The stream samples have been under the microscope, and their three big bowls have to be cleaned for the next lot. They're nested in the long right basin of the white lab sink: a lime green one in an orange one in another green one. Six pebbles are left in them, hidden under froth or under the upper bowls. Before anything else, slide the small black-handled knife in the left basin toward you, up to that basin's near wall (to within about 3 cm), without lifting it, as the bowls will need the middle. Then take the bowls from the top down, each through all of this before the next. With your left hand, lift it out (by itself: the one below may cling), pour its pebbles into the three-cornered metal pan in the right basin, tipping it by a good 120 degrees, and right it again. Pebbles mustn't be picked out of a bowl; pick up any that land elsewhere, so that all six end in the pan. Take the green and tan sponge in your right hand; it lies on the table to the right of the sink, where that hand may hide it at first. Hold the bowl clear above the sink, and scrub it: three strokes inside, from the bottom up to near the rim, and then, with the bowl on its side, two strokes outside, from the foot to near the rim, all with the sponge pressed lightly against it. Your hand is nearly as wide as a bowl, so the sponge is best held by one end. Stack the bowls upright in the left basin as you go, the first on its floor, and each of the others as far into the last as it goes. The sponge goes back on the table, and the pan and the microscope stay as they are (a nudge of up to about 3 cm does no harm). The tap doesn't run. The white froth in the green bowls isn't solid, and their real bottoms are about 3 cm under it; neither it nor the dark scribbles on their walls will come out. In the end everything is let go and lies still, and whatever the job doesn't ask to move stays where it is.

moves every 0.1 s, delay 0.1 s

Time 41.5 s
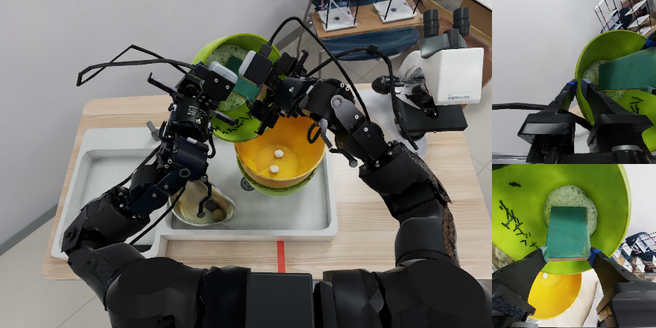C564 R489633351444554563552463577055e555630289 L468609350507512599573567487006e423627274

R485529505
R484528508
R483526509
R483520511
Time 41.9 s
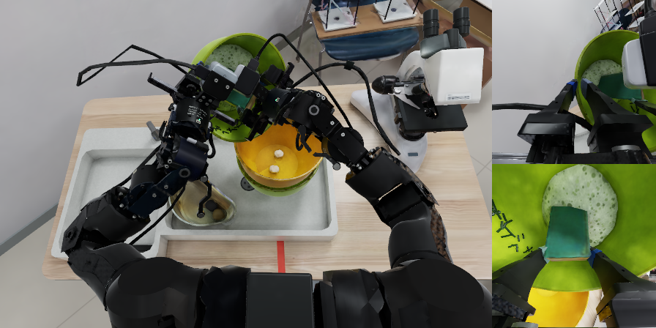C564 R484643355444554563552464577055e551631289 L468609350507512599573567487006e423627274

R487499514
R492484516 L503498499
R500471515 L505497498
R504466513 L506499498
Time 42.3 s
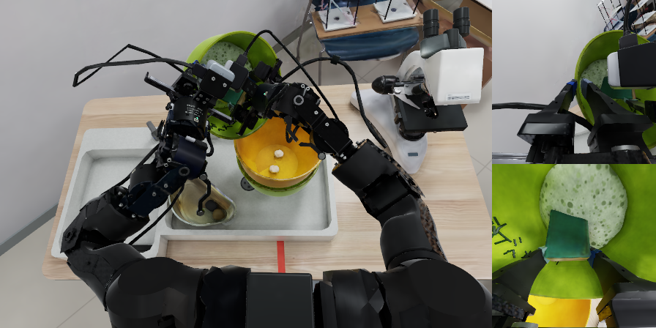C564 R481640360444557560550466579055e547628292 L467608350505510599573568490006e423627274

R508463506 L504502498
R509462500502501502490 L503504499
R511465492 L500503500
R516469488 L496502501
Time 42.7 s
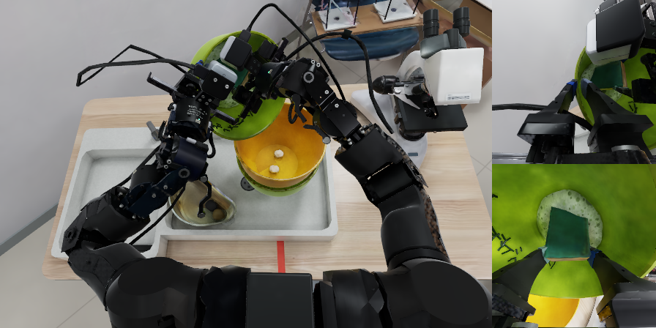C564 R485630359445557561551466579055e548624294 L469608350508510599574566487006e423627274

R518470486 L495502502
R519472485 L495502502
R519472484 L497501501
R520473484
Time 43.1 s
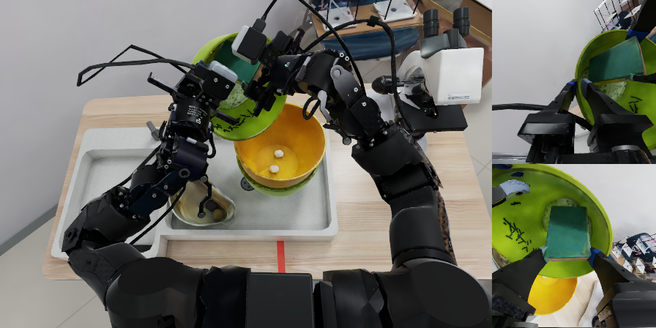C564 R492620352445557561551466579055e553623294 L469608350508511599574567487006e423627274

R517487483
R513499483
R509506484
R506507491e513503493
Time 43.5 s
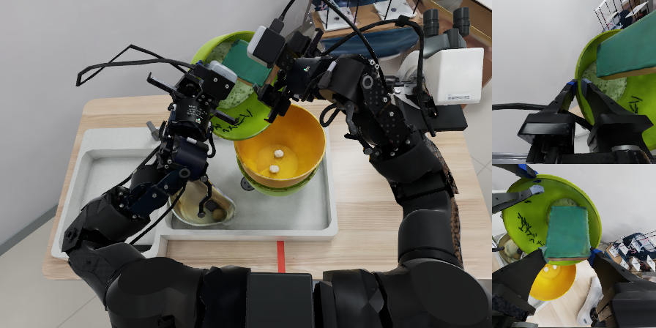C564 R496617346444554563552464578055e558623292 L469609350507511599573567487006e423627274

R506501493e512498496
R508498492
R507495492
R506494494
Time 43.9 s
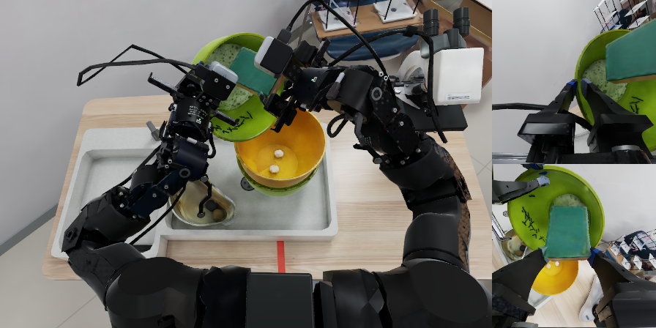C564 R499617343444555562552465578055e562624290 L469609350507511599573567487006e423627274

R505495495
R505495495
R505495495e510493498
R505495496e511492498
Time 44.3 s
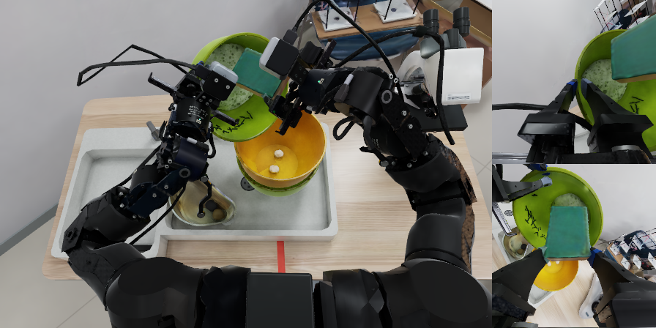C564 R501616341444555562552465578055e564623290 L469609350508511599573567487006e423627274

R504497498
R501498499
hold
hold
